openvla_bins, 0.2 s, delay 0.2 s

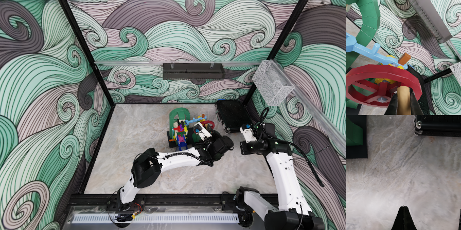R 376 173 766, -7 22 97, 99 -11 9, 0. L 190 69 774, 2 -64 77, 69 -55 -47, 16. Camera 887, 0 -64 -76

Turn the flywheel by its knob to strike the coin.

128 128 128 128 128 128 0 134 129 131 128 128 128 41
